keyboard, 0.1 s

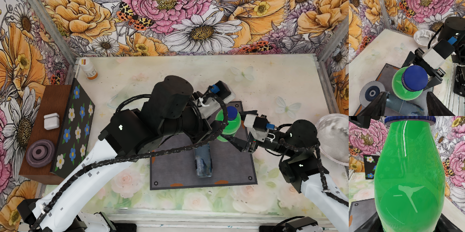R 124 633 284, -92 3 40, 38 -19 90, 64. L 81 533 265, 77 53 35, 41 0 -91, 56. Camera 910, -4 89 45, 100 5 0

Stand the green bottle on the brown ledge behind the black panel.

R> a6 r1 s7 k2 q2 j1 x41 L> a4 f1 s3 i1 e1 l2
